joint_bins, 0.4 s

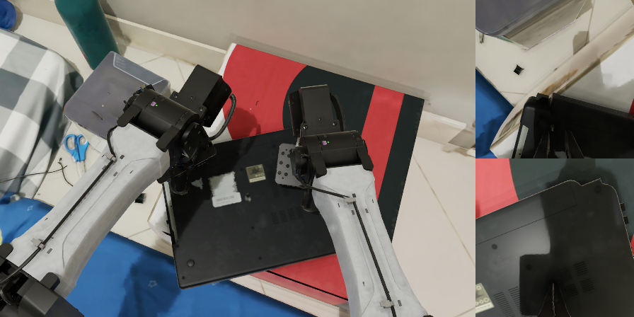R joints 16 117 100 -58 4 15, 443 -114 200, 27 1 -96, 1 -100 0, 0. L joints -21 121 110 -72 -12 -60, 425 104 217, 20 15 -97, 63 -78 1, 18. Camera 177 -38 905, 36 6 -93, 16 -99 0

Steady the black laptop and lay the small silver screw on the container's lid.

128 128 129 128 128 128 0 128 128 128 129 128 128 48
